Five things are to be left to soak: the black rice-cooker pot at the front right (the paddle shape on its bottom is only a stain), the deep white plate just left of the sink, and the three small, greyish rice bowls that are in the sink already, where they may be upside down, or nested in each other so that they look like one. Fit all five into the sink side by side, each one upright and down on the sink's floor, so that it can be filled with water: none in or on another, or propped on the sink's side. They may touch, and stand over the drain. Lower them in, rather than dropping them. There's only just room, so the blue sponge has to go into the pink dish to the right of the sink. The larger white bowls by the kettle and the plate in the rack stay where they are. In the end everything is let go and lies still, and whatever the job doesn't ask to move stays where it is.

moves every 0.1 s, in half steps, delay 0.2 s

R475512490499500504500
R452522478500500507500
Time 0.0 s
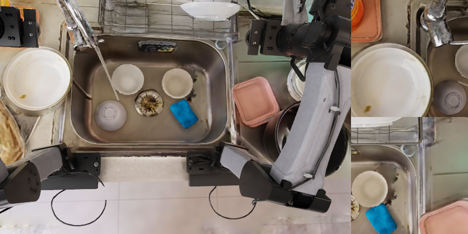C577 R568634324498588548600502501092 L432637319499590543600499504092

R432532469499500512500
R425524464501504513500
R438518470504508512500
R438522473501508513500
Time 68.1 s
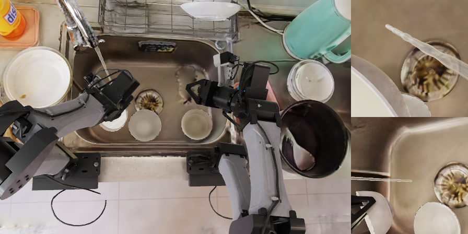C577 R536682307443571541580560505048 L482719304509596528564473571006

R590502432466506461500 L454532516485482541495
R590500429465506463500 L449536513484482543495
R588498428463506466500 L445538505482482543495
R586496426463504466500 L442538496479484547495
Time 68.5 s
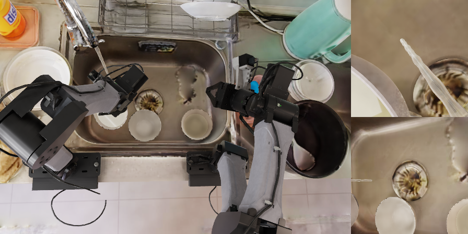C577 R551679304461581544590544499048 L481725306497598520563487577006

R582498426460504469500 L441536490479484547495
R579496426462504471500 L438536480476486547495
R579492426464504472500 L436536472475488549495
R578488428465504473500 L434534465473488549495
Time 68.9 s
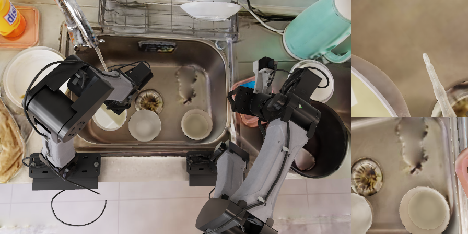C577 R566676300480589542596526493048 L479734306484598509558503581006

R579486431466504471500 L434536458470490552495
R577488432468504472500 L433534453469490554495
R567490437470504476500 L434528451470492552495
R566492441472506478500 L435524457475494546495
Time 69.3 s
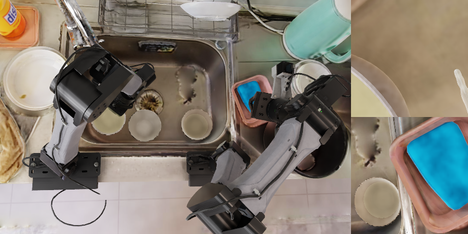C577 R581673295498592538599507488048 L476743304472596495552519583006

R559494448475506480500 L441516463478498541495
R555494453477508481500 L444510468483500537495
R540496465481506489500 L449498471486502534495
R529508469483506493500 L451496475488504531495
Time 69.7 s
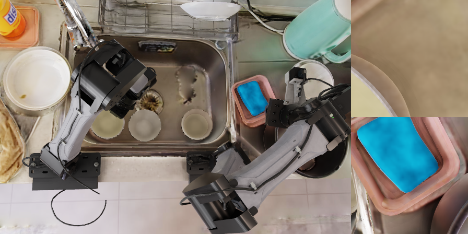C577 R591671290512594533599492487048 L474751301464592486546530584006

R519520469484508498500 L455498480490504527495
R513528468484508501500 L458502483491506526495
R507536466483510503500 L460502484494506525495
R503532468484510506500 L462498488495506524495
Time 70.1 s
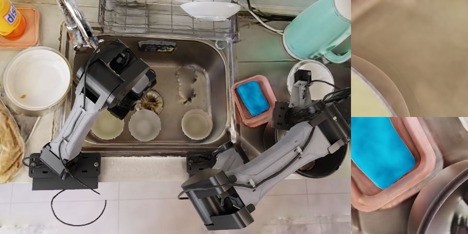C577 R595671288518593532598485487048 L473753300463591484544533584006

R502522472484510506500 L464494489495506524495
R501514474487510505500 L464494489495504524495
R499512474485510507500 L464494489495504524495
R496514475485510507500 L464494489495506524495
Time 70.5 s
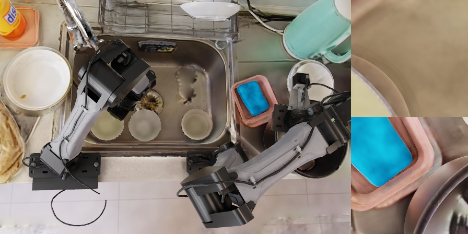C577 R596673287518593531598485488048 L473754300462591483544533583006

R496514475485510507500 L464494489495506524535
R496514475485510507500 L464494489495506524535
R496514475485510507500 L463494491495504524525
R494514474485510507500 L464492492497504522500
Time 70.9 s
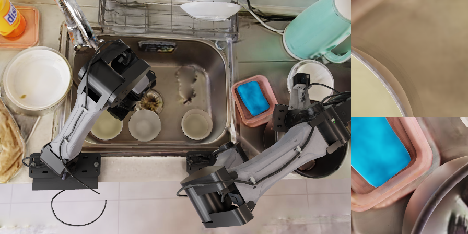C577 R597673287519593531598484488048 L473754300462591483544534583027

R494514474485510507500 L465490490495504521500
R494514474484510508500 L466488488495504521500
R494514474486510510500 L473492490496504517500
R494514474487510508500 L476496493498502513500
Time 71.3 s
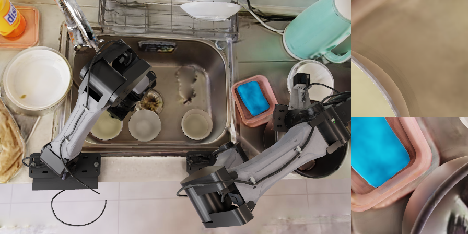C577 R597673287519593531598484488048 L472755300461591484544534583039

R493514475487510508500 L476496493498502513500
R493514475486510510500 L480498493499502509500
R493514475486510510500 L485502497500502507500
R493514475486510510500 L485502497500502507500
R493514475486510510500 L483500493499502509500
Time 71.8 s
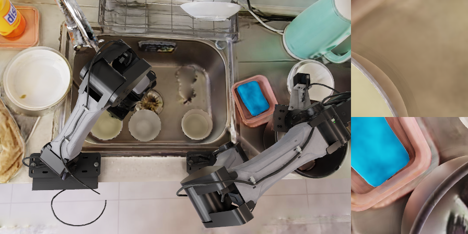C577 R597673287519593531598484488048 L473755300461591484544533583039

R493514475486510510500 L480500491496502509500
R492514477487510508500 L478498489496502509500
R489510480490508507500 L479498488496502509500
R490508486493506507500 L478498487495502511500
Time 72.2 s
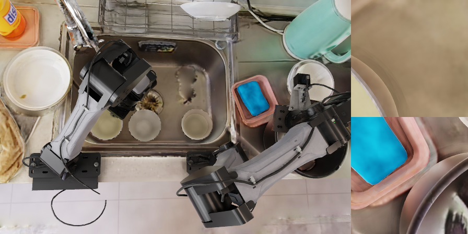C577 R597673286520593529598483487048 L473755301462592486545531584039

R489508487494506508500 L478498487495502511500
R490508490494506508500 L476496485495502511500
R490508490494506508500 L476496485495502511500
R490506490494506508500 L476496485495502511500
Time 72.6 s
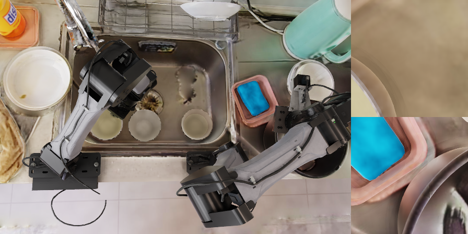C577 R598674285521594528598482487048 L473755301463592486545531584039

R490506490494504508500 L476496485495502511500
R489506492495504507500 L476496485495502511500
R489506492497504508500 L476496485495502511500
R489504492497504508500 L478496487495502511500
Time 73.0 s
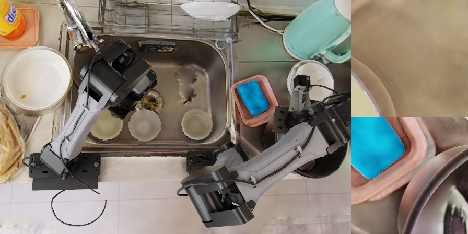C577 R598674285521594527597483486048 L473755301462592486545531584039

R490506493497504508500 L479496488496502509500
R489506492497504508500 L483496490496500509500
R490506493497504508500 L484496491497500508500
R490506493497504508500 L486496492497500508500
R489506495497504508500 L487494494497500508500
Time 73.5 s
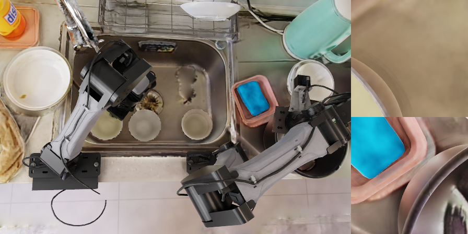C577 R598674285521594527597483486048 L472756301461591486544532584039

R487506494497504508500 L487494494497500508500
R487506494497504508500 L487494494497500508500
R489506495497504508500 L487496494498500506500
R489506495497504508500 L489496495498500506500
R489506495497504508500 L489496495
R487506494497504508500 L492496494
R489506495497504508500 L492496494
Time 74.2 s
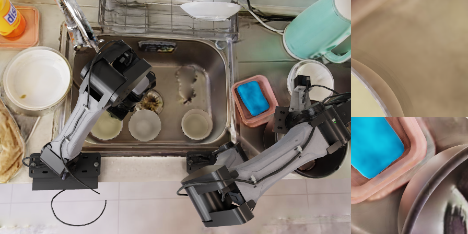C577 R598674285521594527597483486048 L472755300460591486544533583039

R489506495497504508500 L492496494
R489506495497504508500 L492496494
R489506495497504508500 L492496494
R489506495497504508500 L492496494
R490504493497502505500 L495498497
R490504493497502505500 L497498498
R492504494497502505500
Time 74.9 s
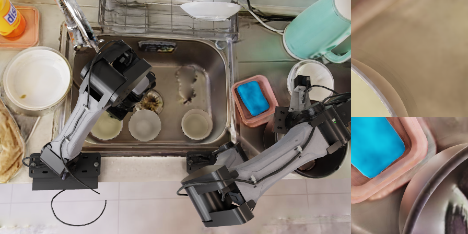C577 R597674285520594526597483485048 L471755300459590485544534583039

R492504494497502505500
R492504494497502505500
R492504494497502505500
R492504494497502505500
R492504494497502505500
R492504494497502505500
R492504494497502505500
R493502495
R497502498
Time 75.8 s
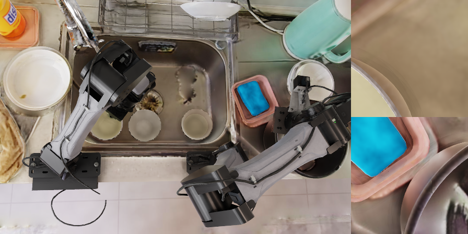C577 R597674285520595526598484485048 L471755300458590485543534583039

hold
hold
hold
hold
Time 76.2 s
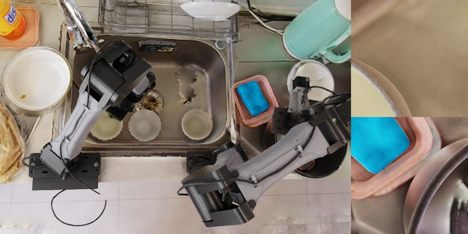C577 R596675284519595525598485484048 L471755300458590485543534583039

L506474512
L515446523
L514424532500506500500
L521408547504512498500
L505404535501526498500
L486408512493540503500
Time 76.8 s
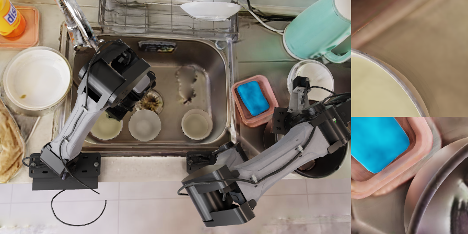C577 R596675284518595525598485484048 L470750299456588482543538582039

L474416499489550505500
L469420492485556507500
L473422500488560504490
L478424507489562502490
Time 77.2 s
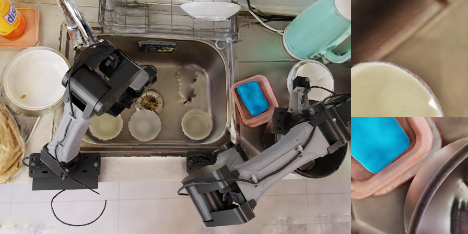C577 R596675284518595525598485484048 L468738300452587487553541574039

L480426508490562500494
L480428508489562502500
L480430508489562502500
L480430508490562503500
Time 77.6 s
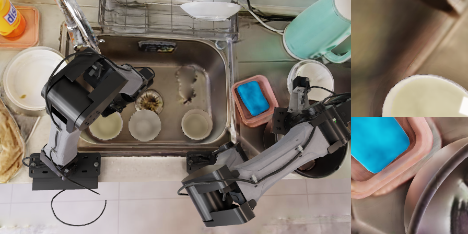C577 R596675284518595525598485484048 L463728299447585495569547555030

L480432508490562503500
L480432508490562503500
L480434508490562503500
L478434507490560503500
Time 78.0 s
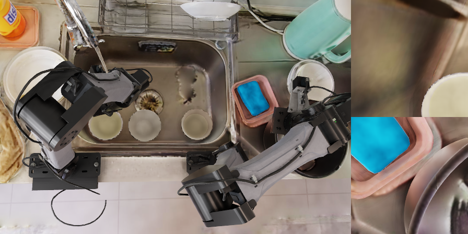C577 R596675284518595525598485484048 L458719297446584504580551532030

L477434508489560505500
L475434507489560505500
L474434506489560505500
L473434503489560505500
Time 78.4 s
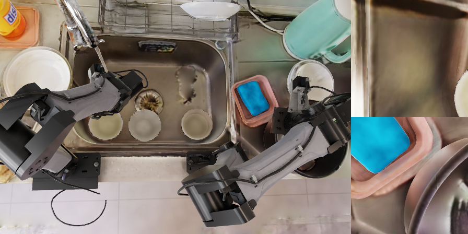C577 R596675284518595525598485484048 L454709296447583514585553507030

L472432505489560505500
L473434503491560506500
L475438504491558506500
L479442505491556506500
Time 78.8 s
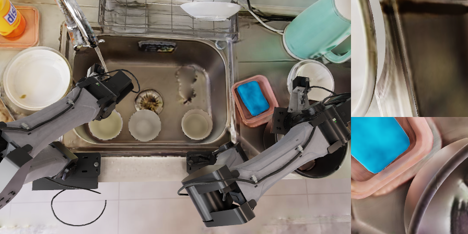C577 R596675284518595525598485484048 L449700295451584524582554481030

L484452506490550503500
L487460508492546501500
L494478515497534498500
L502492521501526496500
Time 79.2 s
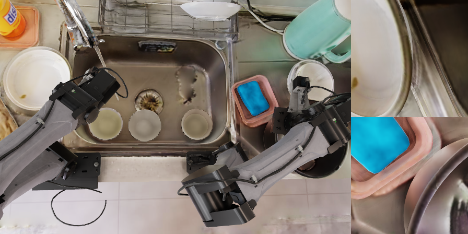C577 R596675284518595525598485484048 L444692294454584529574554460030

L508504523503518492500
L511510525507512490500
L516510533512510486500
L519510538516508484500
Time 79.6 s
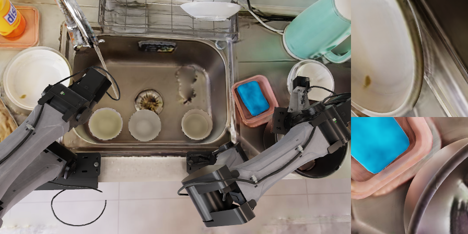C577 R596675284518595525598485484048 L441691292453584528567554449030

L523504541517508483500
L527498539517506483500
L528494540517506483500
L528494537517504483500
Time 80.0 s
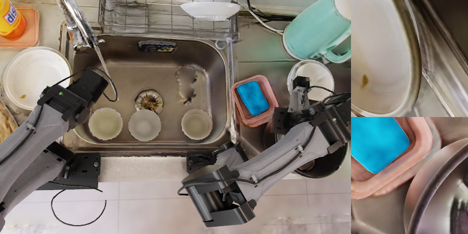C577 R596675284518595525598485484048 L439694292453584526565554446030

L528494537517504483500
L527494534517504483500
L527494534517504483500
L527494534517504483500
L527494534517504483500
L527494534517504483500
L524494532516504484500
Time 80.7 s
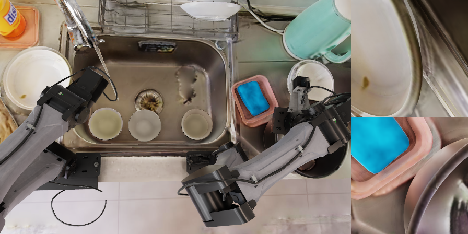C577 R596675284518595525598485484048 L439694292453584527565554446030

L520494527514502488500
L515496520510502490500
L512496518507500493500
L510496517507500493500
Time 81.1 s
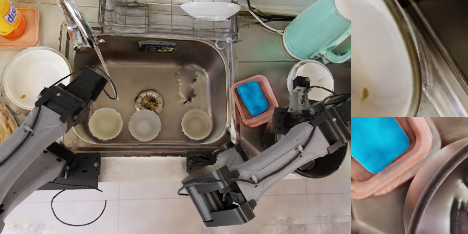C577 R596675284518595525598485484048 L441693294457585531567553447030

L511496515508500496500
L510496514508500496500
L510496514508500496500
L508496516508500496500
L508496516508500496500
L510496514508500496500
L510496514508500496500
L510496514508502496500
L510496514506500495500
L504518525508502496500
L501542537509502494500
L492558539508502496500
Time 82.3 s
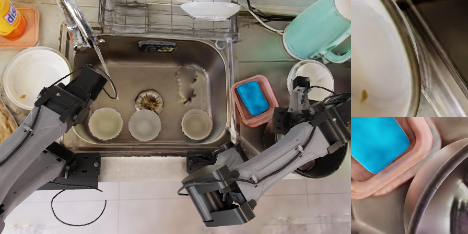C577 R596675284518595525598485484048 L441694295458585531567552448030

L494556540506502495500
L500538542509504494500
L503528544512506494500
L504524542512506494500
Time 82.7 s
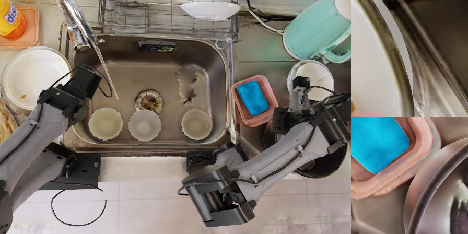C577 R596675284518595525598485484048 L438702296457586528568552448030

L502522536509504494500
L502520531508504496500
L504516530508504496500
L503516527508504496500
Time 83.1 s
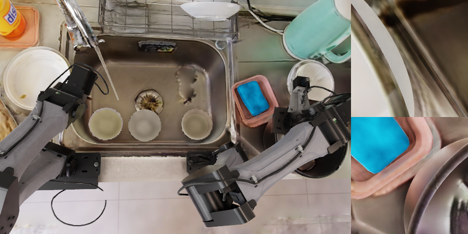C577 R596675284518595525598485484048 L436706299458586530568552448030

L504512525508502496500
L507506522508502496470
L508502520508502496470
L508502516508502496487
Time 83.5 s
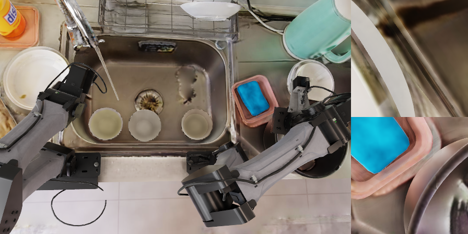C577 R596675284518595525598485484048 L436708300458585531567552447021

L510504514506500495490
L510504514506500495490
L510504514506500495490
L505500511506500495490
L501496506505500496490
L501496506505500496490
L501496506507500497490
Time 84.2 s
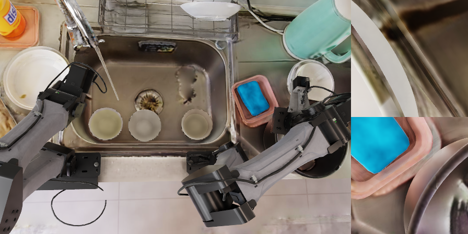C577 R596675284518595525598485484048 L436708301458585531567552447011

L501496506507498497490
L500496507507498497490
L501496508506498499490
L501496508
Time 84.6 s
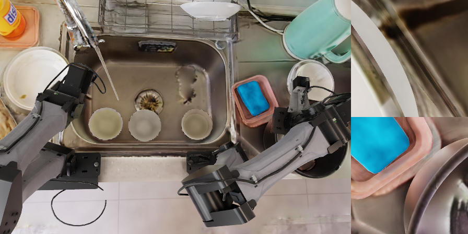C577 R596675284518595525598485484048 L436708300459585532567552447011

L501496508506498499490
L501496508506498499490
L501496508506498499490
L501496508
L501496508
L501496508
L501496508
L498448520513496499490
L496400534520496502490
L519390521524502507490
L542396513526506516490
L554422489521508522490
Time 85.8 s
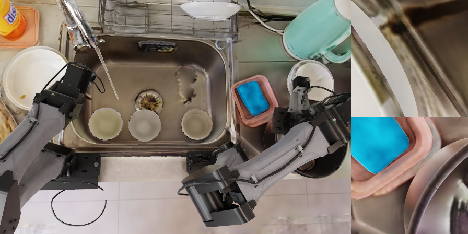C577 R596675284518595525598485484048 L436704301461586534568552448011

L551454473513506526490
L542468471512500531490
L542476476516500533490
L524472490518496527490
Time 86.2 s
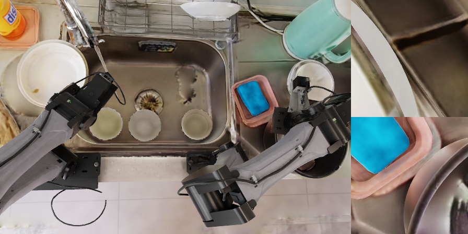C577 R596675284518595525598485484048 L450697298464583543560556443011

L529468501521494522490
L537468507522494521490
L554474504520500524490
L539474508518502520490
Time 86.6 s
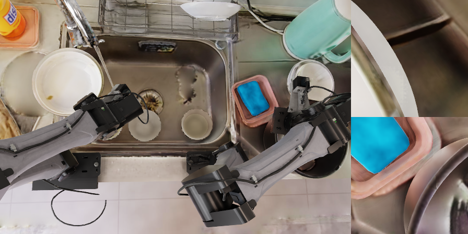C577 R596675284518595525598485484048 L459699293460581544556559442011

L537478514513496516490
L539484518508492516490
L554494517504492518490
L539492511503496517490
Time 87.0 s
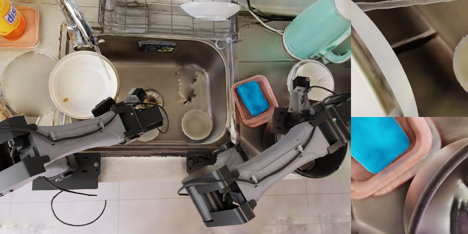C577 R596675284518595525598485484048 L470701293460579546555561444011

L534500514502494514490
L530510524501492513490
L543522533501490513490
L537518531503492510490
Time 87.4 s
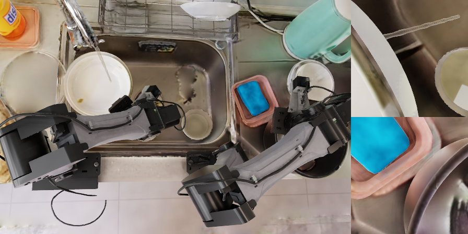C577 R596675284518595525598485484048 L480704295458580544558560446011

L529526538505492511490
L519536543505492513490
L517552549504492518490
L506536536504496518490
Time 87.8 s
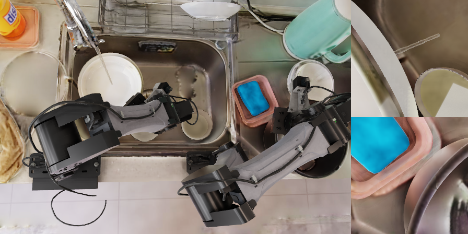C577 R596675284518595525598485484048 L489710298457581541562559448011

L501536540506496516490
L496538544507494517490
L493554554508490520490
L487540542508494520490
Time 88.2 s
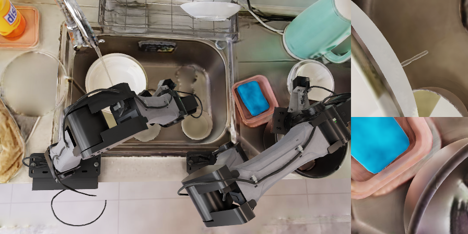C577 R596675284518595525598485484048 L493720303455580538563559450011

L481540541507490517490
L477540543506486516490
L476556551504482515490
L472542539503486517490
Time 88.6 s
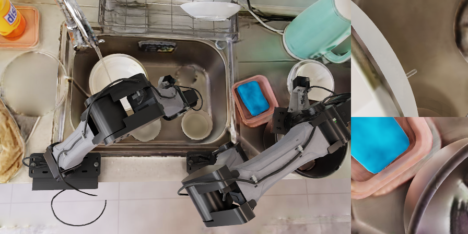C577 R596675284518595525598485484048 L495730308452580535566560455011

L467544533501484516490
L467546533500480514490
L467550536498480513490
L462558537497476515490
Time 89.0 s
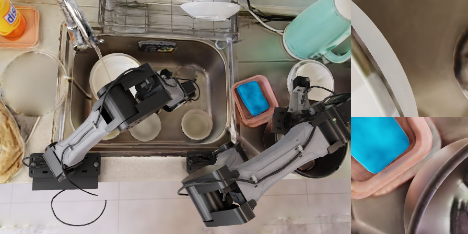C577 R596675284518595525598485484048 L494740314449580531572559463011

L458554529496478517490
L462540519496484517490
L463532508494488518490
L462526502494492518490
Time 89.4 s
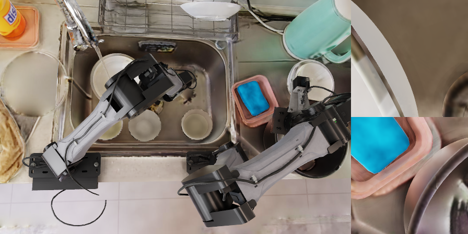C577 R596675284518595525598485484048 L493750321448582524578557473011

L464526502494494518490
L463524496493498520490
L463520493493500520490
L466516493493502520490
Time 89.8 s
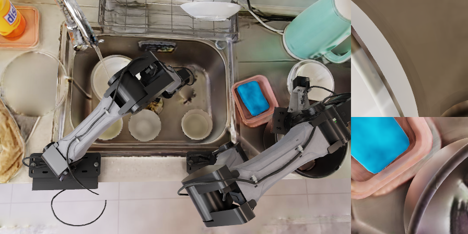C577 R596675284518595525598485484048 L493756323448583521580556478011

L466508493493502520490
L467500494493502520490
L466498493493502520490
L467498494493502520490
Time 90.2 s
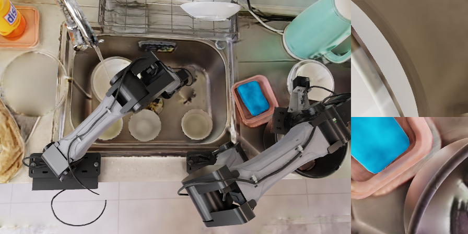C577 R596675284518595525598485484048 L493759323448583520580556478011

L466498493493502520490
L466498493495502521530
L464498492493502520530
L465498490493502520523
L465500487492502519500
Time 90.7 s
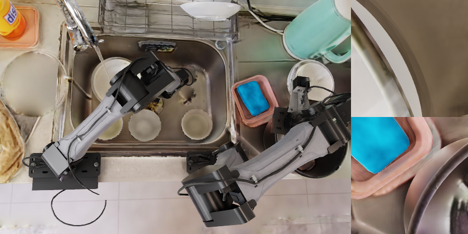C577 R596675284518595525598485484048 L493759324448583521580556478028

L465500487492502519500
L466500486492502519500
L468506482488502516500
L471510479488502514500
L473512479486502512500
L476516475484502508500
L476516475484502508500
L476516475486502510500
L473516476486502510500
L473516476485502511500
L473516476485502511500
L471516475485502511500
L471516475485502511500
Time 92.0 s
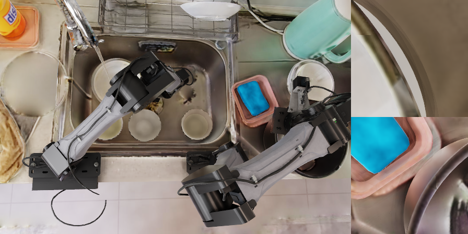C577 R596675284518595525598485484048 L493759324448582522580556479039

L471516475485502511500
L471516475485502511500
L473516476485502511500
L473514476485502511500
L476512478486502510500
L479506481489502509500
L481504482489500509500
L481506482489500509500
